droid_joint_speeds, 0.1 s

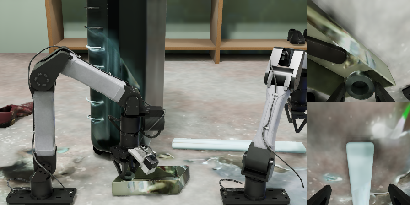R joints -34 122 110 -78 1 61, 343 -547 106, -1 1 -100, -100 8 1, 92. L joints -80 93 62 -61 0 54, 53 64 62, 0 6 -100, -72 69 4, 45. Camera -1019 -22 663, 94 0 -33, 1 -100 0

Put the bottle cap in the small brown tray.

[0.00, 0.00, 0.00, 0.00, 0.00, 0.00, 0.00, 0.00, 0.07, -0.11, 0.14, 0.02, 0.05, 0.62]
